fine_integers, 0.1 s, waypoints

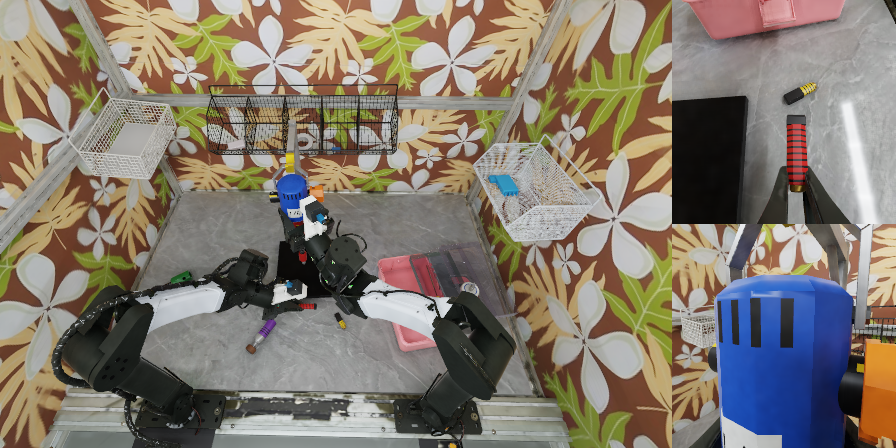R 354 36 352, 79 55 28, 57 -82 -1, 62. L 240 39 74, 3 -79 -61, -100 1 -6, 13. Camera -127 -66 871, 64 1 -77, 2 -100 0
35352,3644,35199,-15672,-4881,-20817,6194,24033,3905,7438,16596,-17255,8779,1308

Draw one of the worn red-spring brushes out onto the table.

35295,3746,35242,-15617,-4970,-20823,5027,22608,3565,4901,17227,-16887,7427,1032
